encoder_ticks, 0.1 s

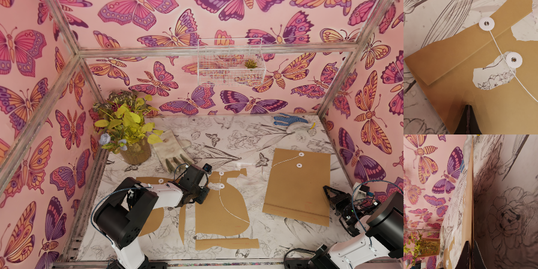R joints -54 96 16 37 -65 30, 273 -420 67, 92 27 -27, -15 -40 -90, 4. L joints -36 100 42 2 0 1, 308 82 17, 45 -33 -83, -60 -80 -1, 0. Camera -111 69 904, 63 1 -78, -1 -100 -2
1430,3142,2231,2469,1314,2385,4,1637,3188,2526,2068,2049,2057,0

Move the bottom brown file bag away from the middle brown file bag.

1400,3118,2234,2336,1228,2326,0,1635,3195,2526,2040,2048,2057,0
